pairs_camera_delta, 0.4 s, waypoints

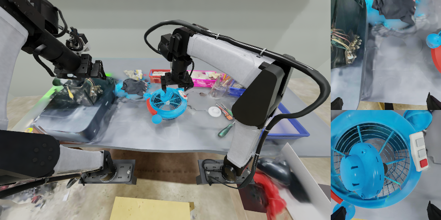R 48 -96 530, -2 43 90, 99 -11 8, 92. L -282 -124 415, 2 18 98, 100 -1 -2, 92. Camera 564, 1 -61 -79

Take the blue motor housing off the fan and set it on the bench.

R: position x=-22 y=-9 z=+5 rotation rx=+2.7 ry=+0.1 rz=+0.9
